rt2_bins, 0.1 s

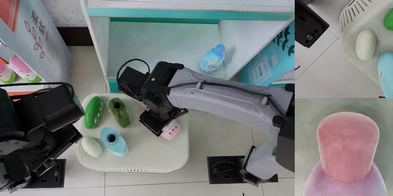R 141 -70 65, -9 -11 -99, 72 -69 1, 61. L 52 175 172, -12 -10 -99, 70 -71 -2, 66. Camera 5 9 703, 31 -6 -95, -2 -100 5

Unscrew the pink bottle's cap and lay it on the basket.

0 127 130 135 142 114 124 200 128 125 129 131 126 101 72
